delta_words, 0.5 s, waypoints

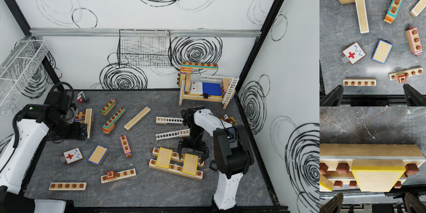R 156 820 362, -9 90 -42, 97 -1 -23, 89. L -345 670 392, -1 97 26, 100 0 1, 90. Camera 897, 1 77 64, 100 -1 0

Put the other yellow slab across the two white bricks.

R right 2 up 16 near 2 tipaway 21 tipright 5 open 1 L right 0
